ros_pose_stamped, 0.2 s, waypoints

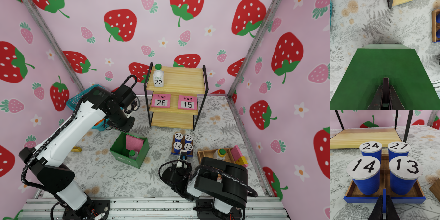R 239 -154 30, 95 -15 -29, -16 -99 0, 4. L 289 118 239, 16 -5 -99, -36 -93 -1, 9. Camera -52 -59 791, 63 0 -77, -1 -100 0
right_pose: {position: {x: 0.2390, y: -0.1539, z: 0.0303}, orientation: {x: 0.799, y: -0.064, z: 0.596, w: 0.046}}
right_gripper: {position: 0.0040}
left_pose: {position: {x: 0.2888, y: 0.1178, z: 0.2388}, orientation: {x: 0.979, y: -0.185, z: 0.083, w: 0.012}}
left_gripper: {position: 0.0086}

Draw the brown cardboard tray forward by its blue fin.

right_pose: {position: {x: 0.2362, y: -0.1606, z: 0.0255}, orientation: {x: 0.792, y: -0.067, z: 0.604, w: 0.057}}
right_gripper: {position: 0.0000}
left_gripper: {position: 0.0024}
